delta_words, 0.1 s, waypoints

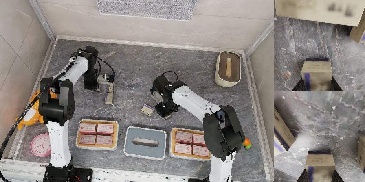R 156 891 333, 1 100 0, 83 -1 56, 35. L -203 891 472, 0 100 1, 8 1 -100, 36. Camera 917, 2 89 45, 100 -2 0

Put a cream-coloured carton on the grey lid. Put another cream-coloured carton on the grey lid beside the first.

R right 4 up 20 near 9 tipleft 1 close 15 L up 20 near 7 tipleft 1 close 15
